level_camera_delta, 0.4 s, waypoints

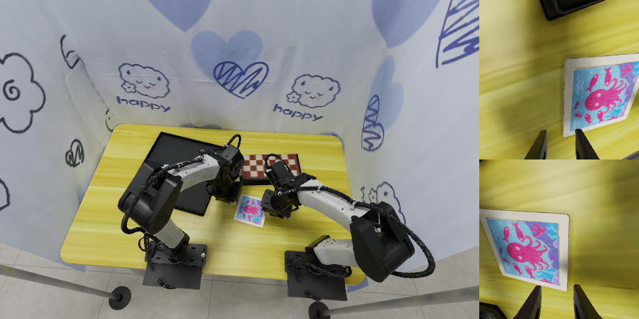R 115 842 338, -29 95 6, 90 30 -30, 31. L -8 845 377, 28 95 -10, 92 -30 -27, 26. Camera 889, 2 83 55, 100 -2 0

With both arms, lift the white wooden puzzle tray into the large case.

R502500501502500499499 L501499502500500500501
